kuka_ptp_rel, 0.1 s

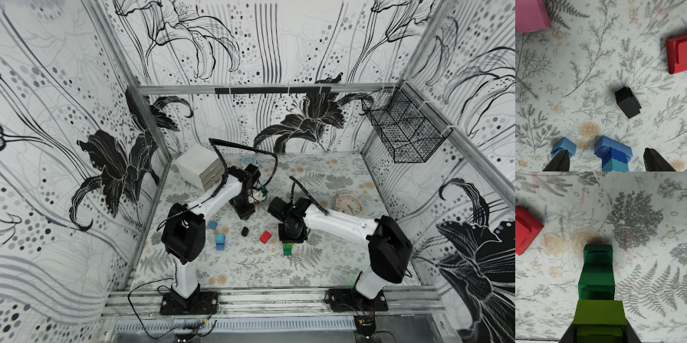R joints 51 97 70 -63 0 50, 194 -73 94, 1 0 -100, 0 -100 0, 31. L joints -32 109 93 -75 2 26, 302 117 126, -1 1 -100, -85 -52 0, 54. Camera -119 54 906, 64 0 -77, -2 -100 -1

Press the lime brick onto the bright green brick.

R: PTP_REL {A1 0.00, A2 0.13, A3 0.18, A4 0.02, A5 0.00, A6 -0.03}
R: GRIP(0.0)
L: GRIP(54.4)
